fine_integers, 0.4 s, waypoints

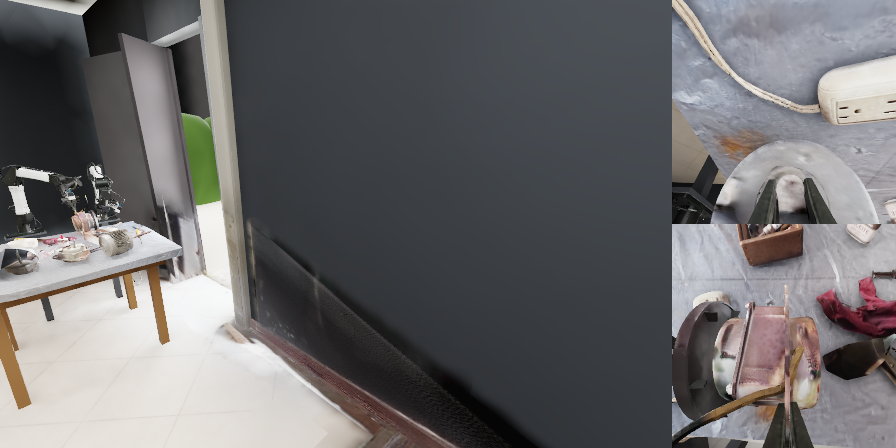R 276 20 176, 56 5 -83, -2 -100 -7, 3. L 317 153 107, -5 -24 -97, 100 -4 -4, 20. Camera 3022 -439 709, -62 73 -28, 76 65 0
27616,1977,17613,-29492,544,-8950,340,31747,15292,10722,21522,20723,-2971,2007

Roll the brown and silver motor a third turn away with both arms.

30883,947,17480,-30421,-1583,-3784,0,31485,13883,9714,20218,23424,-5824,916
